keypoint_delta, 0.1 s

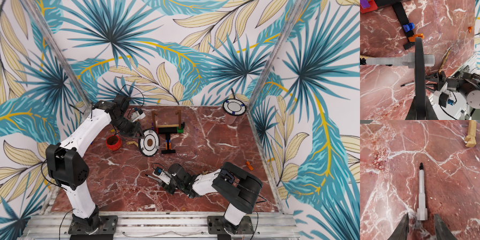R -74 887 304, -67 69 29, 38 -1 92, 37. L -172 703 456, 58 82 -2, 77 -56 -30, 9. Camera 911, 2 78 63, 100 -2 0

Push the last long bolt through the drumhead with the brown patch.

R496509501498499498502499506 L500499500494504503508494498
